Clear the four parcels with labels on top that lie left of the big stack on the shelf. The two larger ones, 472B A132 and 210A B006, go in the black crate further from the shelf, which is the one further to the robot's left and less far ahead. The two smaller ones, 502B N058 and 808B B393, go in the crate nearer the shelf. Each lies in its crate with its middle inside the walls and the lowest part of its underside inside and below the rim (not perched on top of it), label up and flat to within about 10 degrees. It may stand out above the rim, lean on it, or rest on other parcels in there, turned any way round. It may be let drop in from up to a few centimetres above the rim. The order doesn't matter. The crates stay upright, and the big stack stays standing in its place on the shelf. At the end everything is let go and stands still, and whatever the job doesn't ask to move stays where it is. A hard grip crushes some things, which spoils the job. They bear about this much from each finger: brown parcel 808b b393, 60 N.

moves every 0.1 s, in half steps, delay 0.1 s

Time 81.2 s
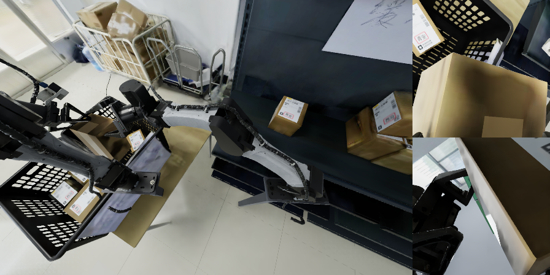C562 R397600313404506474518587454089 L383603320540584536590456503086

R442476484518536543500 L488538439496516486500
R458476495517536541500 L505542443493516481500
R470480503513536538500 L516544448492514479500
R479486508513534533500 L523548453491512476500
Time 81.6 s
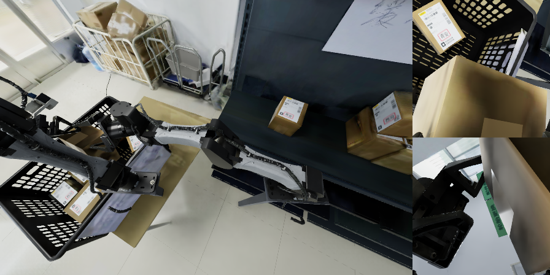C562 R389602306402496480505590458089 L374608315536585538593462497086

R490504520511530526500 L539550464490510472500
R497516530508526521500 L550552474489506469500
R501518536505522518500 L552552474486506471500
R502528534504520514500 L549556471484504472500
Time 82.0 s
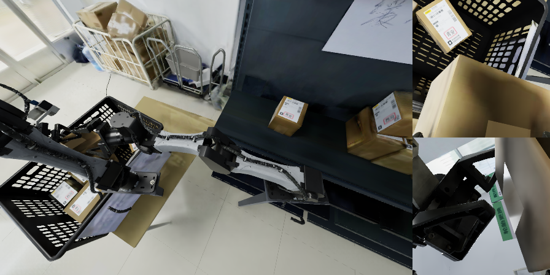C562 R387604304402490483497591460089 L373613313535585539593465493086

R502510532503518511500 L542554465481506473500
R503494530503518509500 L533552460477506478500
R505492525501514509500 L520540464479506485500
R509494519502510507500 L505536470480506496500
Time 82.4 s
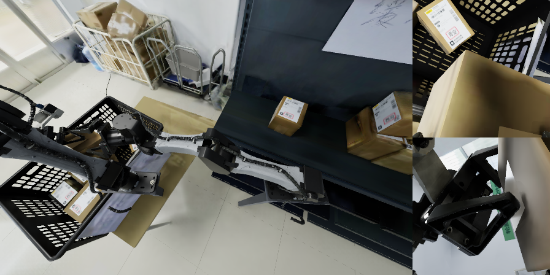C562 R387605304402488484495592460089 L372616313535585539593465492086

R509498511501508504500 L489538474482506503500
R511482504501502504500 L476540478485506508500
R510450503504502514500 L477540478485506508500
R506430506505504518500 L478540476485506508500
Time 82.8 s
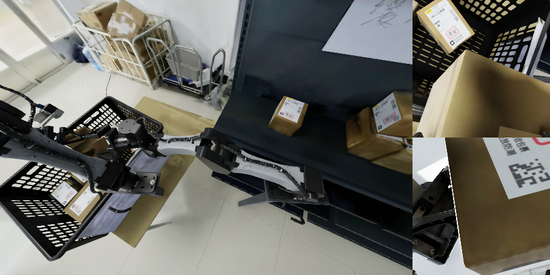C562 R388615304401496484503591458089 L372616313535585538593465492086

R504426508506506521500 L480540477485506508500
R503436509505506516500 L480540477485506508500
R503446509504506514500 L480540477485506508500
R503450509504506514500 L480540477485506508500
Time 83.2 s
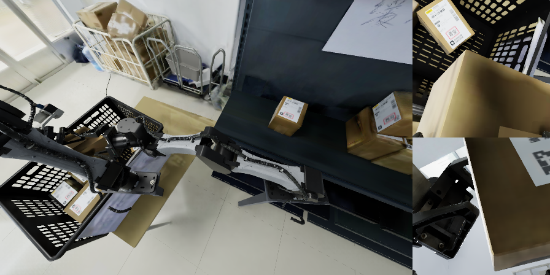C562 R388611304402493484500591459089 L372616313535585539593465492086

R504454508502506513500 L480540477485506508500
R502466507503504509500 L480540477485506508500
R500482506501504504500 L480540477485506508500
R500498506 L480540477485506508500
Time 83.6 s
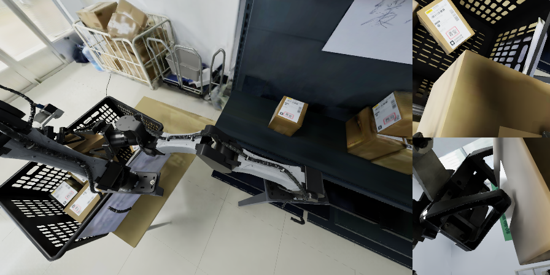C562 R389605304402487484494592460089 L372616313535585539593465492086

R498506506 L480540477485506508500
R499506504 L480540477485506508500
R499506502 L480540477485506508500
R499504502 L480540477485506508500
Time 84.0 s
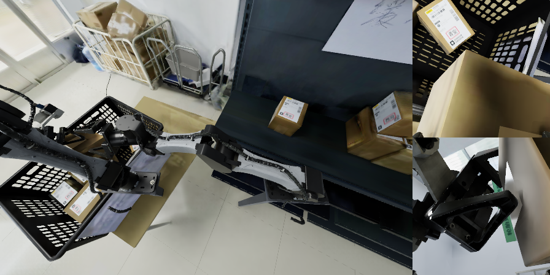C562 R389604304402487485494592460089 L372616313535585539593465492086

R500506500 L480540477485506508500
R500506500 L480540477485506508500
R500506500 L480540477485506508500
R500506500 L480540477485506508500
R498504499 L480540477485506508500
R500504500 L480540477485506508500
R498504499 L480540477485506508500
L480540477485506508500
L480540477485506508500
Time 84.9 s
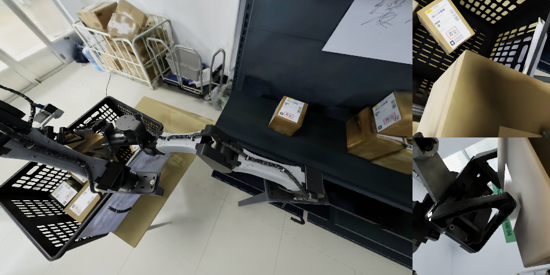C562 R389605305402488486494592460089 L372616313535585539593465492086

L480540477485506508500
L480540477485506508500
R500506500 L480540477485506508500
R500508500 L480540477485506508500
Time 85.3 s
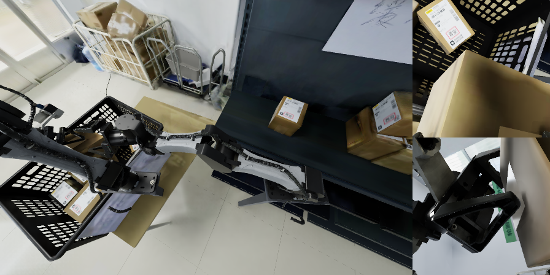C562 R389604305402487486494592460089 L372616313535585539593465492086

R501508498 L480540477485506508500
R501508498 L480540477485506508500
R512506508 L463522463487506515500
R522502515 L447502450488508524500
R538492533 L436510438487508521500
R547454544 L435524433487510515500
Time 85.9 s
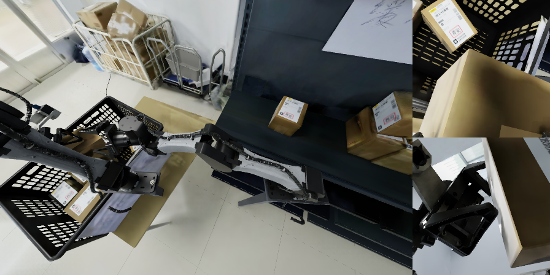C562 R391612307401493487499591459089 L368614310530587539595470493086

R564408558502492501500 L446534431487510507506
R577380562500486494500 L454540427488510498506
R598372556493480483500 L450540413490510499500
R612384545488476473500 L448542400490510499500
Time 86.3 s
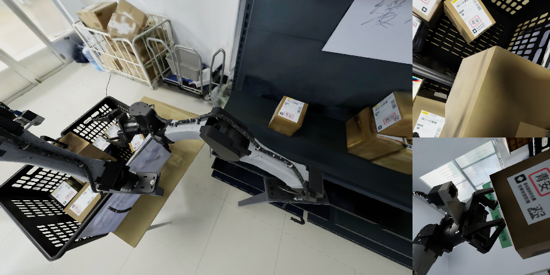C562 R402601320401498486504590457089 L359613301526588540596474494091

R623414524482474465500 L447550393492508498500
R625444508479474460500 L452558393494508494500
R615474494477476461500 L458570401499506489500
R602490488479480466500 L464578409502506488500
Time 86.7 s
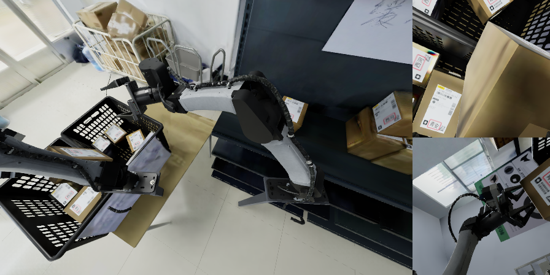C562 R420585329402508481516586452089 L349616286522590539598478496092

R572504478483482474500 L475588421505504485500
R548512475487486481500 L487594429506504481500
R527512475491488489500 L495604442509504478500
R516510476494490492500 L503612451510504476500
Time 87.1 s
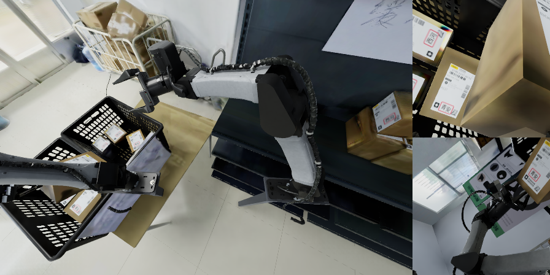C562 R431584329405517475529579446089 L339629270520589540598479498092

R512502481499492497500 L513616466512502474500
R510496482501494498500 L521614479514502475500
R509492484 L528596496514502475500
R509492484 L525578501512502481500
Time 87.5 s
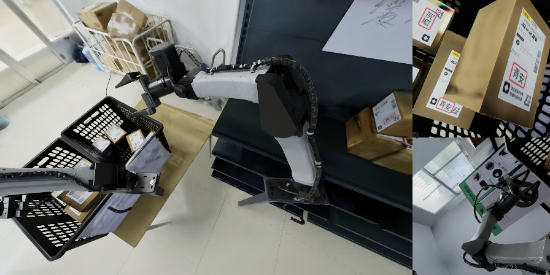C562 R431585328406519473531578446089 L338645264525587543596474497092

R508492488 L503548478502502492500
R505492491 L485528453493504502500
R502496494 L486516450494504500500
L502514459496504492500
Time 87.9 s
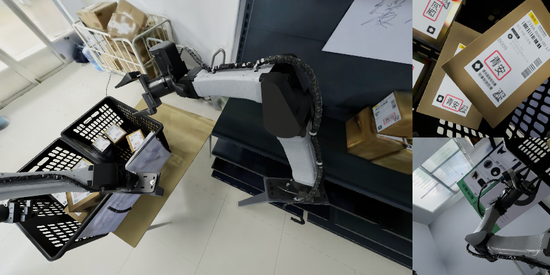C562 R432583327406519472532579447089 L331647258518589541598481497092

R501504498 L524496478500504481500
L538476493503504476500
L546460502504504474500
L549454505506504475500
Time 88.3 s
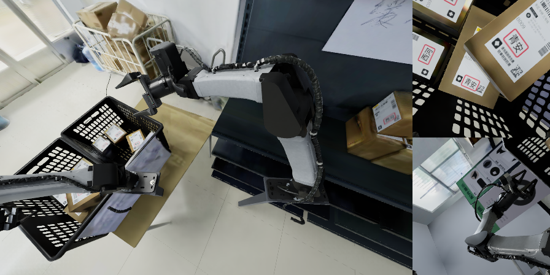C562 R432584327406519471532578447089 L328643254515591539599485497092

L550468507506502475500
L546478506503502476500
L542486505502502480500
L539490504502502482500
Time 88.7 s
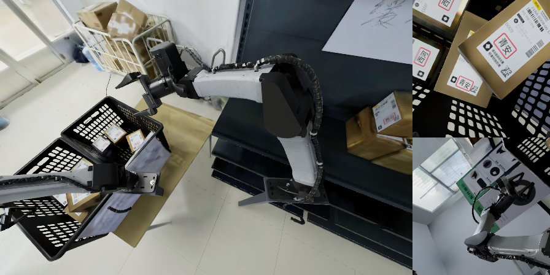C562 R432584327406519471532578447089 L329640254519590540598481496092

L536492505501502484500
L534492504501502484500
L532492504502502486500
L526494504502502488500
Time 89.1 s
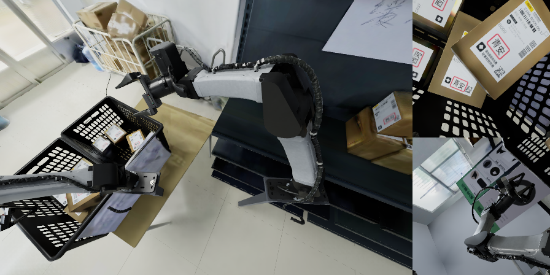C562 R432584327406519471532578447089 L332639254523589540597477496092

L518496503502500492500
L510500501
L504502501
hold
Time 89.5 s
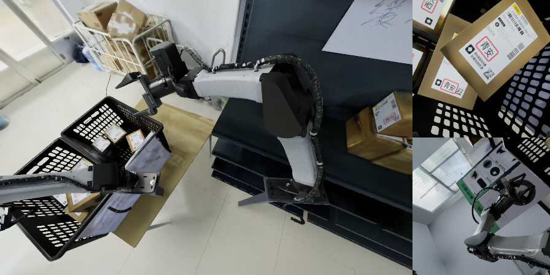C562 R432584327406519471532578447089 L334638255526588540596474496092

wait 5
R523504507503500497500 L499504516495492494500
R548508515507502492500 L502504532493484489500
R592516527513504485500 L502506559485468483491
R624520539517506478500 L498504579477458480491
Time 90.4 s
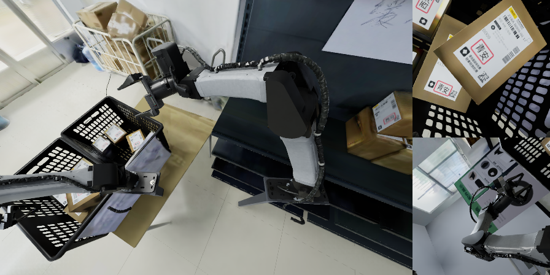C562 R437585326407523472534578448089 L336639258529587541595468501088

R653528548520508475500 L495504597469446480488
R663536547524508472500 L492506600464438480492
R669548536524508470495 L494508599462430482489
R670554532523506467495 L493512594462426482492
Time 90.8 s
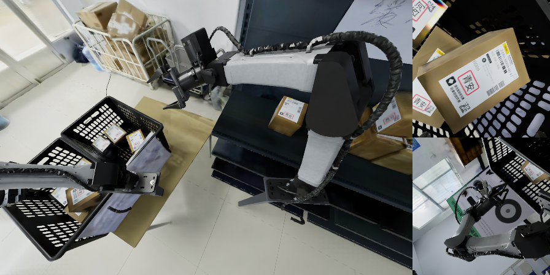C562 R463585335408535483539580455087 L339639275533588534587458527073

R671558529523508467495 L495512595461424486489
R673556529523508467500 L495514597462424488492
R675558523523508467500 L499512598463424491488
R676554522523508467500 L497512597463424492492
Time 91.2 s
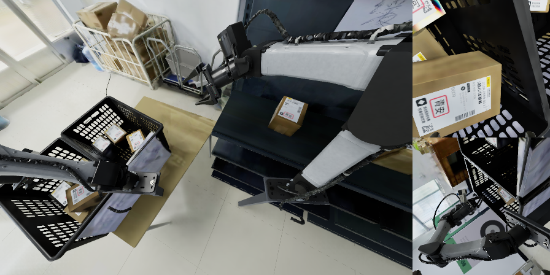C562 R491589341413548495546580462083 L343640291533591527569458559058

R677554516523508467500 L499512598464422495486
R677554511521510467500 L500514601465422497490
R677554505520510464493 L504514600466420500484
R676552501518510464493 L504512600468420501489
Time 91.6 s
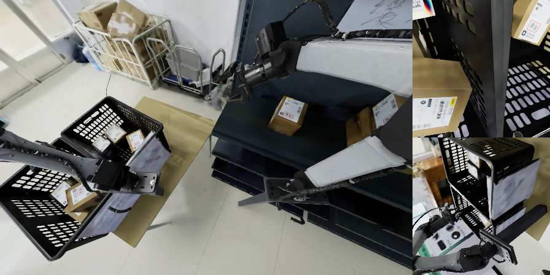C562 R520593346420559511554578468080 L348642307531593520544468584039

R675550496518510464494 L506512600470420503482
R676550492515510465500 L506512602471420506488
R676548486515510465500 L510512602472418508484
R675544484515510465500 L512512602474418509490
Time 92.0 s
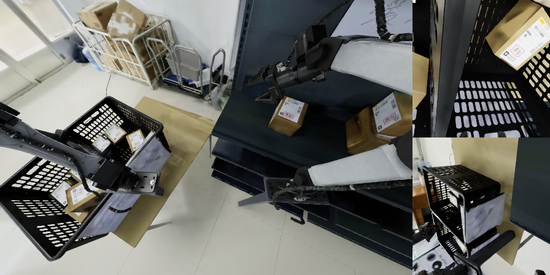C562 R549597349433568528562573471074 L353643323527595514514482597018

R672540480516506463495 L513512600476418511490
R669536482516504461495 L512512602477416512495
R668536479516502461500 L516514603479414514500
R668536477516500461500 L518514604481412515500
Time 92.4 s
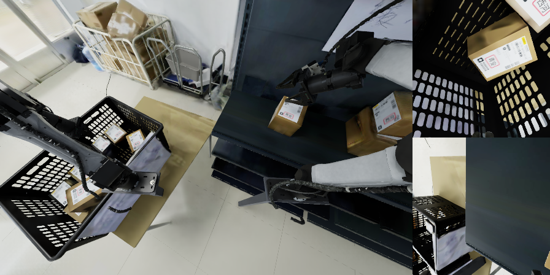C562 R579600349450575543572564473070 L360645339522597510480494598005

R649544473513498464500 L521514605484410518495
R630554474508496467500 L523516606486408519495
R584564480503492478500 L517516593490416518500
R550570486498492487500 L510516581493426517500
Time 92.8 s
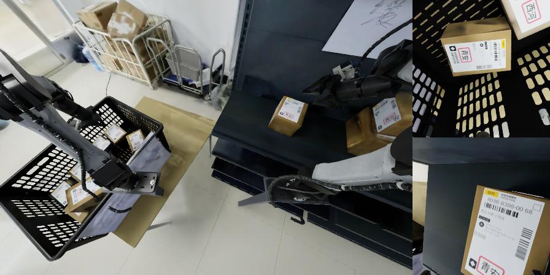C562 R603603345466578553582552476070 L368646355514599507448501585000

R521556492495492494500 L491514554496446513500
R512538495494494498500 L477512533498462512500
R509526499494498500500 L473514519499476510500
R505524497492500504500 L477518514499486510500
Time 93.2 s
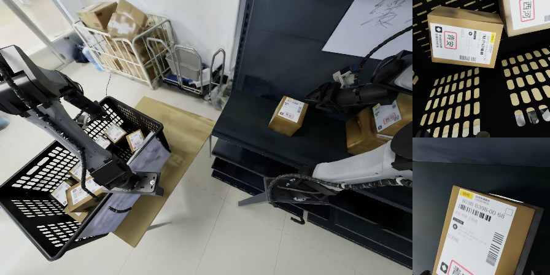C562 R605606345468579553585549480070 L370646360509599507432501573000

R504524495492500506500 L479518512500490508500
R502524494489500507500 L481516513500494508500
R502522492492500506500 L486516512498496506500
R500512494494502505500 L491512508
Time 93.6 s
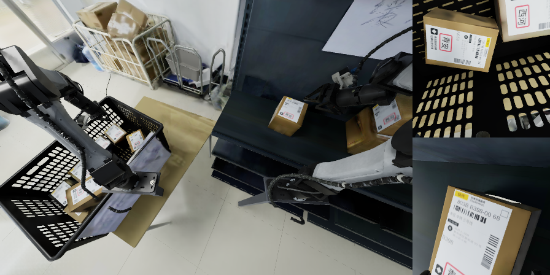C562 R605609345466579551584549479070 L368647361506600507429499571000

R499502496 L496506505
R497502497
R497500497
hold
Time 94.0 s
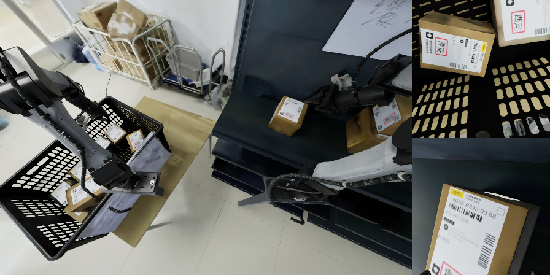C562 R605609345466580550584549478070 L367648361505600507429499570000

hold
hold
hold
R499518502 L501514511503506503500
R498536506 L502530521505512504500
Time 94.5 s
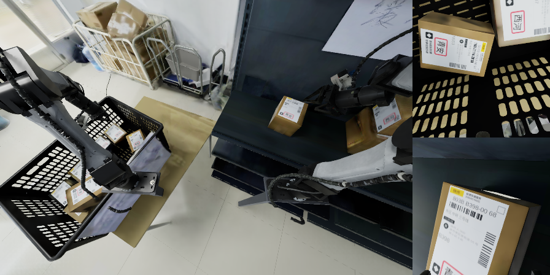C562 R605610345466580550584550478070 L366648362505600507429498570000

R498552508 L504564547511526512500
R500560513 L507592565515538517500
R497554518503500497500 L507612578520546523500
R491544522 L506622581523548528500
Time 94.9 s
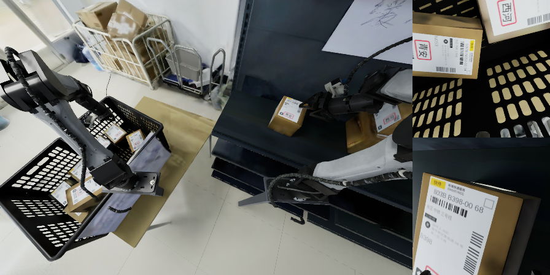C562 R604619343465580548583551476070 L368660370501599512440491579000

R482522532506494495500 L499630565519540525500
R476510536506492495500 L495632549516532522500
R466502542508486496500 L490616531514520517500
R459500544508482496500 L486594523512512514500
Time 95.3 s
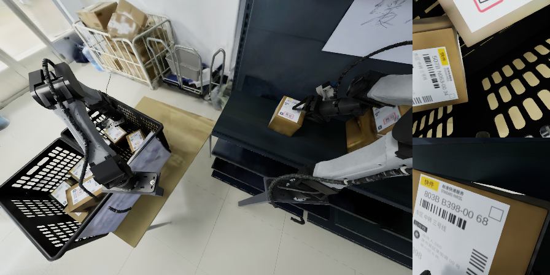C562 R600622347464580547584550480070 L372683375497599516455484588000

R448498546509476499500 L482566524513508512500
R440494550509474499500 L481552526512506510500
R435490553511472499500 L485548521510504507500
R429490551510470501500 L491552510506504506500
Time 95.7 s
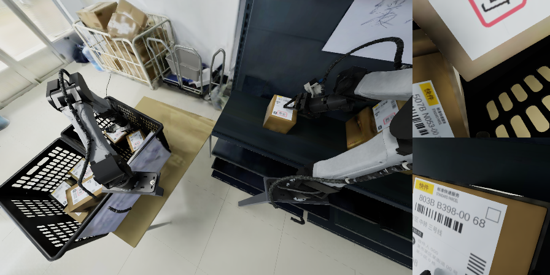C562 R590623352458580543586550491070 L371694377494598520457479588000

R428490549508470502500 L497558501503504505500
R425490546507470504500 L499560497
R426490542505472506500 L504542489
R426490535505472506500 L508524480
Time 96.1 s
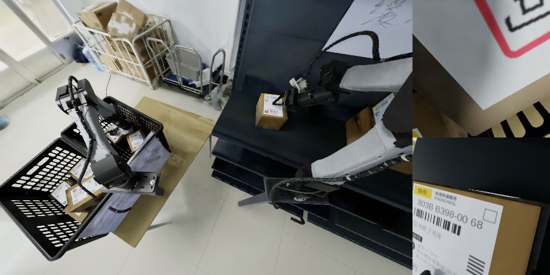C562 R579623358452579538587550504070 L371703376494598520458479588000

R430490530502474507495 L519510466494498498500
R429490526502474507495 L528506452483494493500
R433490521500476506495 L533502441474490488500
R434492517500478508500 L535500435471488487500
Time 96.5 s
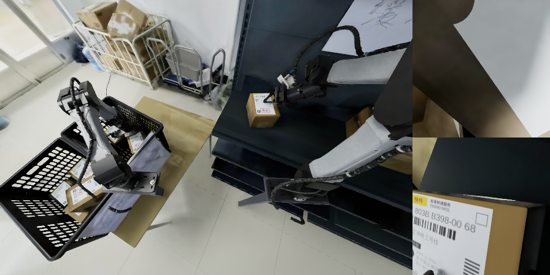C562 R571623361448579532585551512065 L372705374494598519457480588000

R459492504495482509500 L541496431469488486500
R483494493490488512500 L543494430471488485500
R507492477484494516500 L541492429473488485500
R521492467479496519500 L541488431475488486500
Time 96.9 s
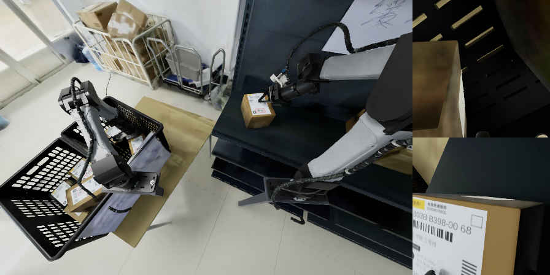C562 R566623361444579525583554516064 L378706364500600505451495587000

R520490471482496517500 L528480452480488490500
R510490480487496515500 L515474471484490491500
R495490488495494511500 L504458495491494495500
R489490495499492510500 L496442507494496498500
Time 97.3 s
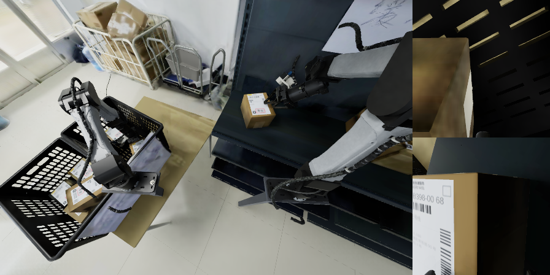C562 R571623357441578519580559509064 L381707358505600497447505585000

R489492501502494507500 L493420510
R492492504502494507500 L491406514
R492492506505496506500 L495390509
R494492506505496506500 L501384496
